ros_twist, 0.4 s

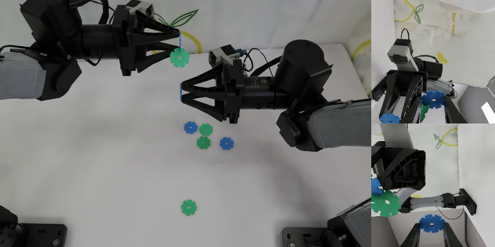R 228 -26 202, 0 100 -1, -14 -1 -99, 32. L 293 1 258, 1 -100 0, 20 1 98, 31. Camera -68 -29 640, 47 1 -88, 1 -100 -1

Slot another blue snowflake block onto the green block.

right_twist: {linear: {x: -0.001, y: 0.000, z: 0.001}, angular: {x: 0.01, y: 0.00, z: -0.01}}
right_gripper: {position: 0.021}
left_twist: {linear: {x: 0.000, y: 0.000, z: 0.000}, angular: {x: 0.00, y: 0.00, z: 0.00}}
left_gripper: {position: 0.021}
